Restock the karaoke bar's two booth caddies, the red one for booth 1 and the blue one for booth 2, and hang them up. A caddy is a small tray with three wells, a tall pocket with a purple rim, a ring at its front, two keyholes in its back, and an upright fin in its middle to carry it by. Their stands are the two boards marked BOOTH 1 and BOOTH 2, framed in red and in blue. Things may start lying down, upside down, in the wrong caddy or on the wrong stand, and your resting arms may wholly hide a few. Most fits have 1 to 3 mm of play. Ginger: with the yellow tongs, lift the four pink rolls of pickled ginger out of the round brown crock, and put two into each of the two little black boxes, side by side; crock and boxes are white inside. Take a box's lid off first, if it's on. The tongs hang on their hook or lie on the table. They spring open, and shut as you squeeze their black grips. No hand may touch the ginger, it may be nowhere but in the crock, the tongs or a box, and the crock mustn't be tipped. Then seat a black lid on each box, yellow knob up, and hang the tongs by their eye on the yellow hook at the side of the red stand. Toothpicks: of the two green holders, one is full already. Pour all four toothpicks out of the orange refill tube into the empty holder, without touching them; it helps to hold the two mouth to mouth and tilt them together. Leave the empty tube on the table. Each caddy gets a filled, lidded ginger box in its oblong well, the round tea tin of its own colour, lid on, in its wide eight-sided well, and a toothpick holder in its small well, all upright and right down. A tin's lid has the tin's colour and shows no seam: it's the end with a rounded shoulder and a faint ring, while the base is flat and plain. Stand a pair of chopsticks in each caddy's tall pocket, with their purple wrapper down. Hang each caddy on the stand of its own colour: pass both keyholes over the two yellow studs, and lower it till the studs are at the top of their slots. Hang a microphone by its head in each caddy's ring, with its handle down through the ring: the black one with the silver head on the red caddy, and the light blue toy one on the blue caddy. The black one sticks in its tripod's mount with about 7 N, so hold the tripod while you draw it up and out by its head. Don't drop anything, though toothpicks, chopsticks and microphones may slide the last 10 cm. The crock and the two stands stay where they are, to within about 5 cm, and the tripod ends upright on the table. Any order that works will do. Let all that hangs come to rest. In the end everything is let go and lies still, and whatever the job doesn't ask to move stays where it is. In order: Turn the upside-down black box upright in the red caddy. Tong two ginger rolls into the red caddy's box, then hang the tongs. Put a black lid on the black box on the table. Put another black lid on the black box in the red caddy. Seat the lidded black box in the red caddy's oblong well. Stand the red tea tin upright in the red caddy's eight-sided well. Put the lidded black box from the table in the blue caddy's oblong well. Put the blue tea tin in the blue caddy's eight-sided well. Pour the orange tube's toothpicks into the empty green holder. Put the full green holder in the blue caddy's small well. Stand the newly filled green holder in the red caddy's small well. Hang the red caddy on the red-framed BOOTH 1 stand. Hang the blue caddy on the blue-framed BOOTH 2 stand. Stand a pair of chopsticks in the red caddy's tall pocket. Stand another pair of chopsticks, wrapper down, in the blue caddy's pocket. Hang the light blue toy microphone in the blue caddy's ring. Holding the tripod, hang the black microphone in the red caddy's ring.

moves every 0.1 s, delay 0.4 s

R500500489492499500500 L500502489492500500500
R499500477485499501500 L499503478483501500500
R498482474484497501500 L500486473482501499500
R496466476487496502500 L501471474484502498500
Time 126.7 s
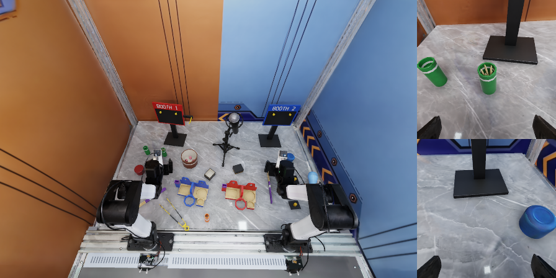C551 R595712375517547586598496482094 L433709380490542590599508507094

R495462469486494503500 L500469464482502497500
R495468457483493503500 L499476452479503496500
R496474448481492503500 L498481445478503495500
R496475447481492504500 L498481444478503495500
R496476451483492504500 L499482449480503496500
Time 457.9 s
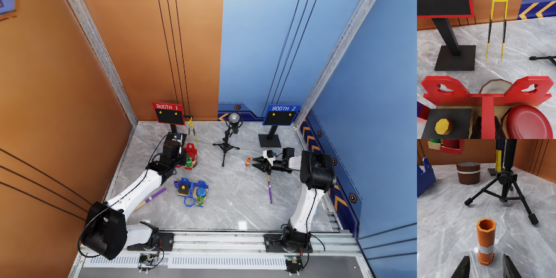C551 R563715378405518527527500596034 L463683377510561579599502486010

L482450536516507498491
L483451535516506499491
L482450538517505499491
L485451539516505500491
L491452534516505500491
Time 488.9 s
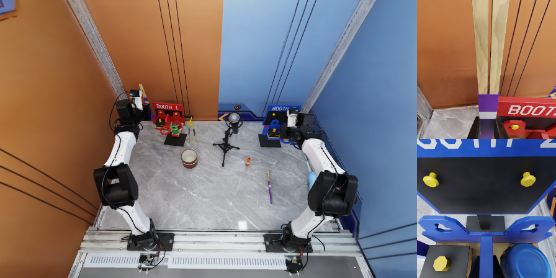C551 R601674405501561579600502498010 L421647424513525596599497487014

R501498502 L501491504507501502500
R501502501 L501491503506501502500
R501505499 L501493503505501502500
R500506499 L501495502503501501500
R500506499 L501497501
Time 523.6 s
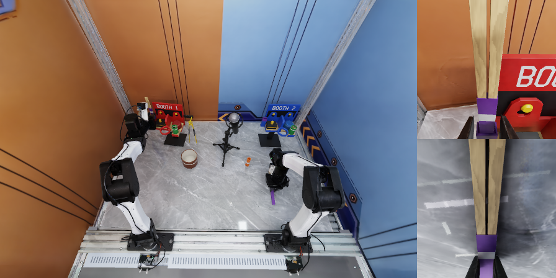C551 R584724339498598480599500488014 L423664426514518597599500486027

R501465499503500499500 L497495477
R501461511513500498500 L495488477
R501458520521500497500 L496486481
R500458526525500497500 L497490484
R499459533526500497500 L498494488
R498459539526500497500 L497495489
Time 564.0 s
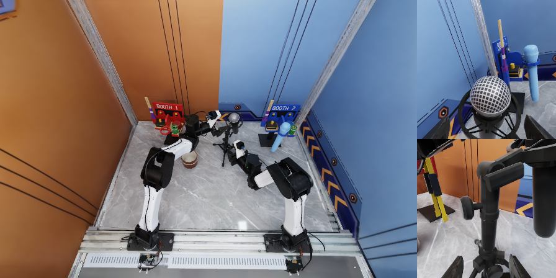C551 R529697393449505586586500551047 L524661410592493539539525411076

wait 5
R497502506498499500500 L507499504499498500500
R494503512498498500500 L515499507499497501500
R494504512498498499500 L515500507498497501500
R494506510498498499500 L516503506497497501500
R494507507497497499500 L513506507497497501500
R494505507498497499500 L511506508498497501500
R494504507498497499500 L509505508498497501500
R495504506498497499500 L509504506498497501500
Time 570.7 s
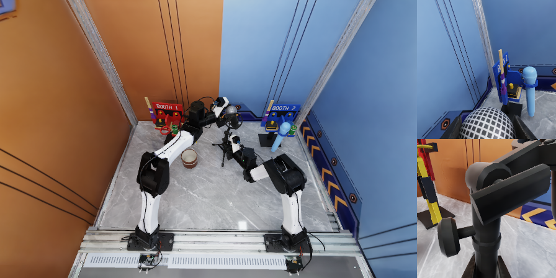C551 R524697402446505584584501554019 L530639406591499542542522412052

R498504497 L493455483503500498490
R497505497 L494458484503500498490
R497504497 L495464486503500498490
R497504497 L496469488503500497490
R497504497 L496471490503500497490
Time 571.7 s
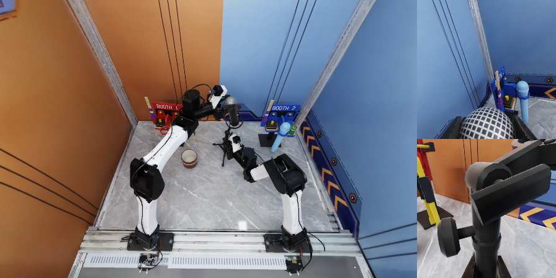C551 R525697402447505585585501553019 L526621399591499542541522412052

R498504498 L496470490506499496490
R498504498 L497472491506499496490
R498504498 L498474492506499497490
R498504498 L498475493506499497490
R498504499 L498476493506499497490
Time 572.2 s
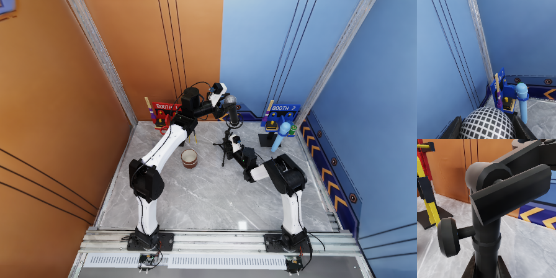C551 R525697402447505585585501553019 L526619399591499542541522411052

R499504499 L498477493506499497490
R499504499 L498478494506499497490
R499504499 L498479494506499497490
R499503499 L498481495505499497490
R499503499 L499486497504499498490
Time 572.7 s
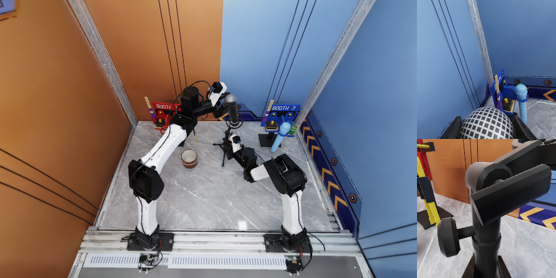C551 R525697402447505585585501553019 L526618398591498542541522411052

R499504499 L498492501503499498490
R499503499 L497502506
R499503499 L498509508
R499504499 L499512507498498501490
R499504499 L500513507497499502490
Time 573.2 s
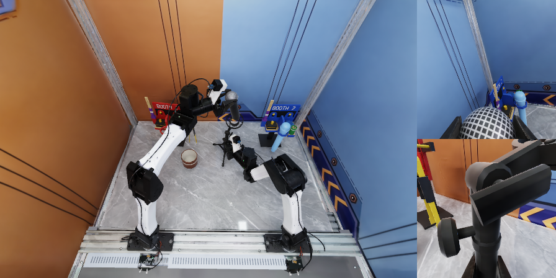C551 R525697402447505585585501553019 L526611395591493540540525412052

R499503499 L500513507497499502490
R499503499 L500511507497499502490
R499504499 L500511506498499502490
R499503499 L500510506498499501490
R499503499 L500510506498499501490
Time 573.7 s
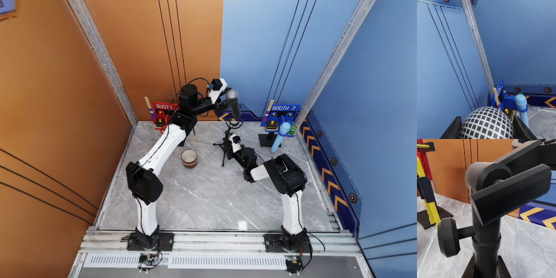C551 R525697402447505585585501553019 L526609394591491540540526412052

R499503499 L501509505
R499503499 L501506504
R499504499 L501506503
R499503499 L501505502
R498503499 L501504502
R498503499
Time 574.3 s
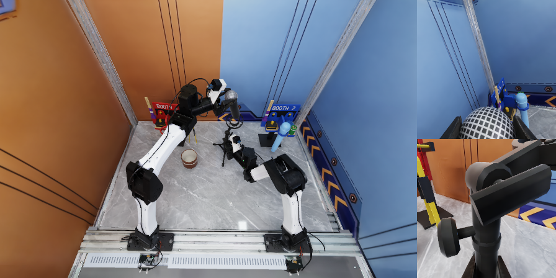C551 R525697402447505585585501553019 L526610395591492541541526413052

R499503499
R499503499
R498503499 L500498499
R499503499 L500498499
R499503499 L500498499
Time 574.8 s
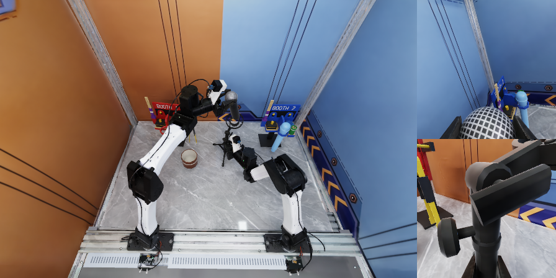C551 R525697402447505585585501553019 L526612396591493541541525412052

R499503499 L500498499
R499503499 L500498499
R499503499 L500498499
R499503499 L500498499
R498500499500499500528 L500498499
R498496499501499500528 L500498499
R498493500503499501522 L500498499
R496470505510499505500
R495469505510499506500
R495469505510499506500
R495469505510499507500
R495469505510499507500
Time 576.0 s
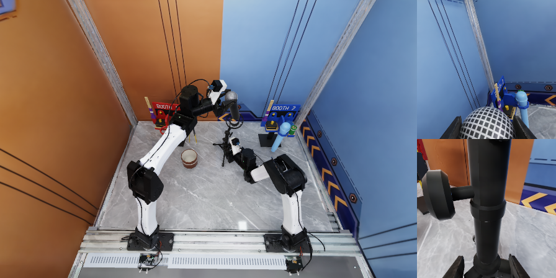C551 R525704401447515584585500553046 L526612396591493541541525412052

R496470505509499506500
R496472505509499506500
R496472505509499506500
R496472504509499506500
R497473504510500505500
R498474504510500504500
R500476503509501504500
R500479503508501503500
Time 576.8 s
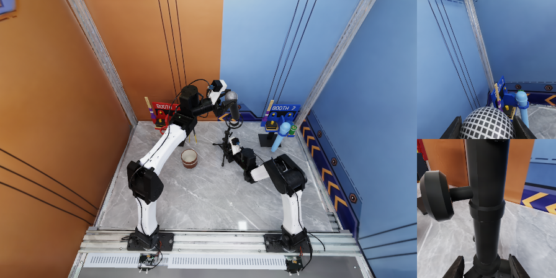C551 R525704401447515583584501554046 L526612396591493541541525412052

R501483502507501502500
R501487502505501502500
R501491501504501501500
R501495501
R501498501
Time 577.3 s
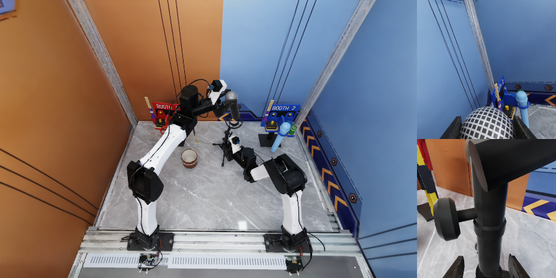C551 R524701401445510583584501555046 L526612396591493541541525412052

hold
hold
hold
R506498491 L485496502495495500490
R512496481501500500500 L470494505489490500490
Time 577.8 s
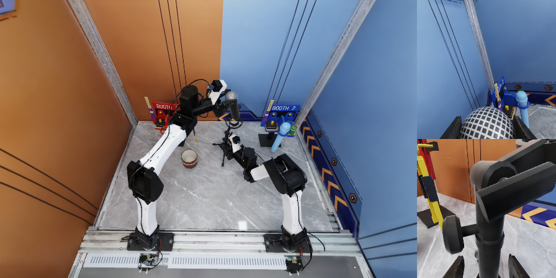C551 R524698402445505583584501555046 L526612396591493541541525412052

R513495480 L468494504488490500490
R512492478502498500500 L459487501489488499490
R510491479503497501500 L458484498490489498490
R510495475501495500500 L456485497489488498490
R506496472500494500500 L453488498489488498490
R502495471500493499500 L453492499488488498490
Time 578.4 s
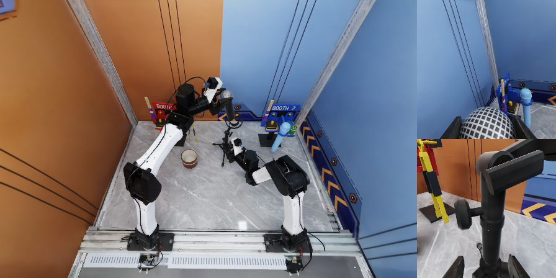C551 R526698397445507583584501555046 L520611398588496548548520414052

R500494470500493499500 L453494500488488497490
R491494470499492499500 L453496500488488497490
R483494469498491499500 L454497499488489497490
R477495468498490499500 L454498498489489496490
R470497467496489498500 L454498497490489496490
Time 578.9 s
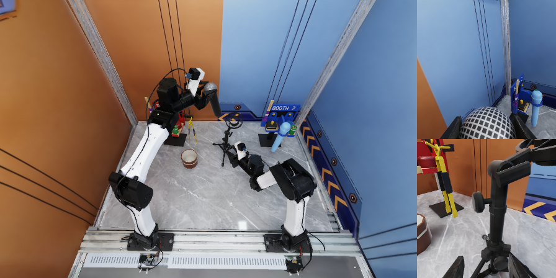C551 R529697389442507581581501558046 L502603399579498561561512422052

R467500468495489497500 L454497496491490495490
R465500469495489497500 L454499496491490495490
R464499473495488497500 L455503497490490495490
R462498478495488497500 L456507498490491495490
R461494482496487497500 L457509498490491495490
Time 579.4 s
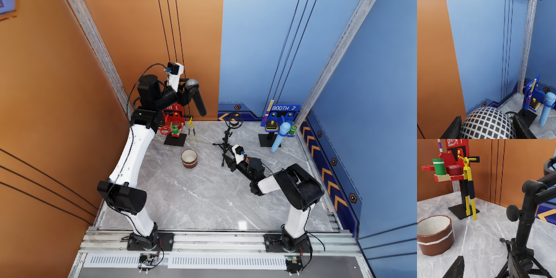C551 R522692379434505575575500566046 L483599400568501573573502432052

R471495487497490498500 L471509498491495496490
R471495490497489498500 L471509497492495495490
R467494494497488498500 L468508497492494495490
R459490496497485498500 L460508496493492494490
R458493503497485498500 L455508496493491494490
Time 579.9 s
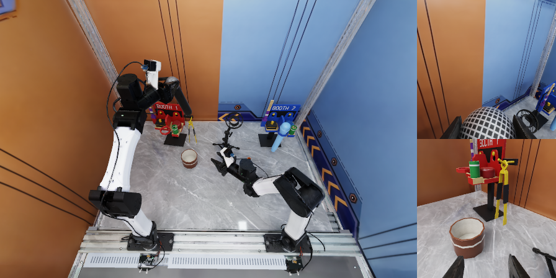C551 R506688371424507564565501576046 L464598401556502583583494445052

R462503510495486496500 L457510496493491494490
R467509514494487495500 L461509497494492494490
R470509518494488495500 L462513497493492493490
R472507521495489495500 L462515498493491492490
R481511515495491495500 L474512497494494494490
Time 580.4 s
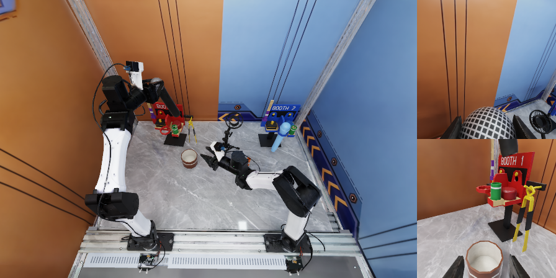C551 R492678373416502554554499584046 L448599403544505590589487457052

R487514516495493495500 L478511497495494494490
R489516516495494495500 L480511496496494494490
R491515514495495496500 L483510497497495495490
R492514513496495496500 L483510498497493495490
R494514512496496497500 L486506498499493495490
